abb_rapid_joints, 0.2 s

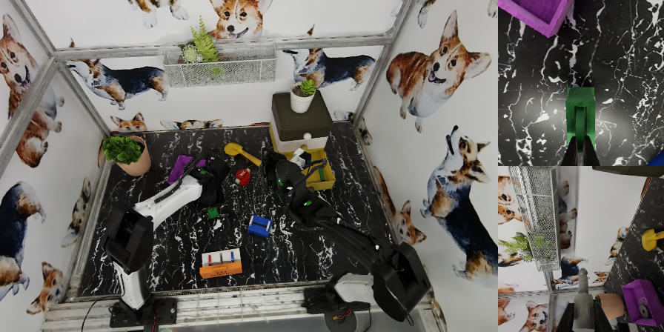R joints 33 74 51 15 18 89, 386 -103 288, 95 27 -16, -13 -10 -99, 17. L joints -37 110 85 -57 -9 -51, 329 95 76, 20 5 -98, 26 -96 0, 6. Camera -110 -26 954, 56 -3 -83, -6 -100 -1
T_ROB_R: MoveAbsJ [32.8,74.5,51.2,14.7,18.1,89.4], vmax, fine, tool0;
T_ROB_R: g_MoveTo 17.1;
T_ROB_L: MoveAbsJ [-36.8,110.1,85.1,-57.3,-9.1,-51.1], vmax, fine, tool0;
T_ROB_L: g_MoveTo 6.3;

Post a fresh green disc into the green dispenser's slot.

T_ROB_R: g_MoveTo 2.8;
T_ROB_L: MoveAbsJ [-36.7,110.6,85.3,-57.0,-8.8,-51.1], vmax, fine, tool0;
T_ROB_L: g_MoveTo 0.0;
